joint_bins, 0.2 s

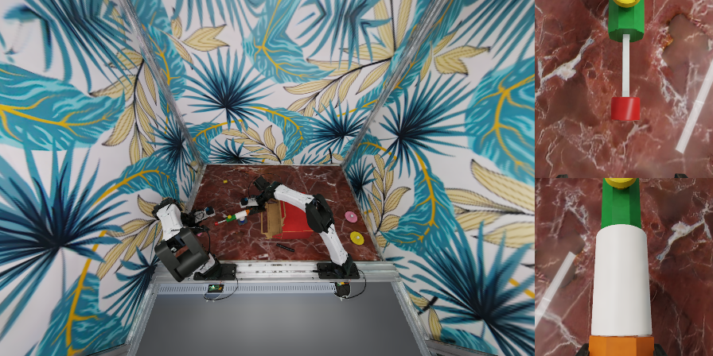R joints 47 132 110 -44 -39 -57, 285 153 96, -26 66 -70, 93 37 1, 33. L joints 41 79 58 -77 28 109, 196 365 133, 20 -43 -88, -91 -41 0, 59. Camera -105 62 890, 63 -2 -78, -1 -100 2

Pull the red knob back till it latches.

128 128 128 128 128 128 0 128 129 129 127 128 129 165
